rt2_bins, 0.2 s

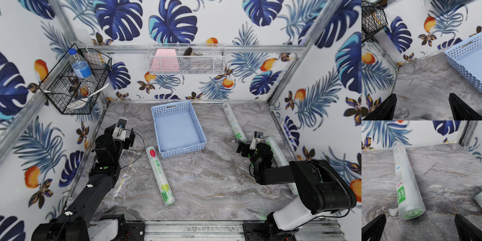R 396 -309 62, 91 -11 -40, -13 -99 -4, 94. L 382 323 208, 97 3 -22, -6 -93 -36, 74. Camera -56 61 808, 63 0 -78, 0 -100 0

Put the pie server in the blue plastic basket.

0 128 128 128 128 128 128 0 126 142 161 155 119 121 82
